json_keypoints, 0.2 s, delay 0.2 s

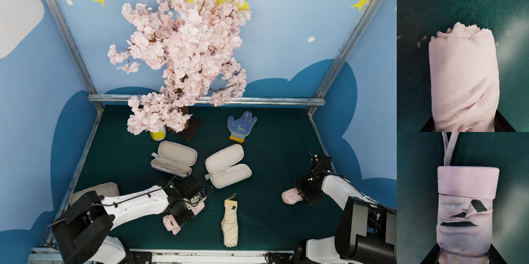R 258 -384 22, 25 -10 -96, -90 -40 -18, 46. L 164 98 26, 10 -16 -98, -83 -56 1, 52. Camera -113 63 885, 62 -2 -79, 0 -100 2
{"right": {"points": [228.5, -371.8, 138.0, 287.6, -370.9, 28.5, 228.2, -397.7, 16.3]}, "left": {"points": [152.0, 117.0, 143.9, 134.0, 78.0, 26.2, 193.8, 118.3, 25.8]}}

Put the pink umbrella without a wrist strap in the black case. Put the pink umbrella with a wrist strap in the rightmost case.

{"right": {"points": [259.0, -325.4, 215.0, 315.5, -325.0, 104.9, 261.6, -349.3, 93.6]}, "left": {"points": [181.7, 169.2, 218.7, 165.7, 136.1, 99.8, 221.9, 170.6, 100.9]}}
